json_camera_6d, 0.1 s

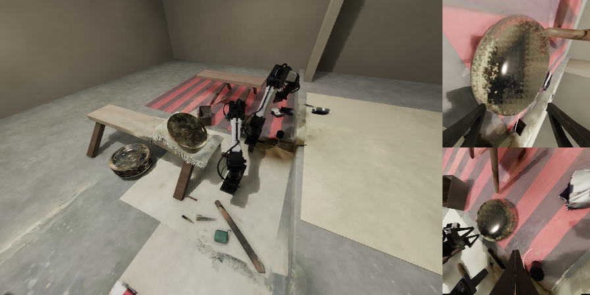R 452 -392 1251, -38 32 87, 92 4 39, 0. L 170 -216 1315, 39 5 92, 31 -95 -8, 94. Camera 833, 0 -73 -69
{"right": {"position": [0.452, -0.392, 1.251], "rotation": [-0.091, -0.946, 0.312, 0.920, 0.040, 0.389], "gripper": 0.000}, "left": {"position": [0.170, -0.216, 1.315], "rotation": [-0.865, -0.318, 0.388, 0.310, -0.947, -0.085], "gripper": 0.094}}

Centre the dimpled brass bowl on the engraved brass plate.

{"right": {"position": [0.452, -0.392, 1.251], "rotation": [-0.090, -0.946, 0.313, 0.920, 0.041, 0.389], "gripper": 0.000}, "left": {"position": [0.174, -0.213, 1.324], "rotation": [-0.871, -0.322, 0.372, 0.323, -0.944, -0.061], "gripper": 0.094}}
